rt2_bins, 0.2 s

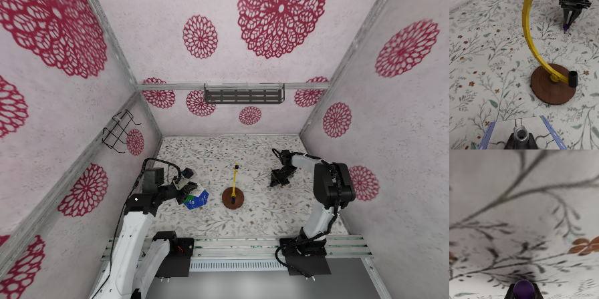R 313 -238 14, -13 31 -94, -92 -38 0, 13. L 213 195 216, 47 -68 -57, -82 -58 1, 10. Camera -56 59 799, 64 0 -77, 0 -100 0

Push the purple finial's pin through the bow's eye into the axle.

0 127 129 142 129 128 130 255 132 117 138 118 130 125 255
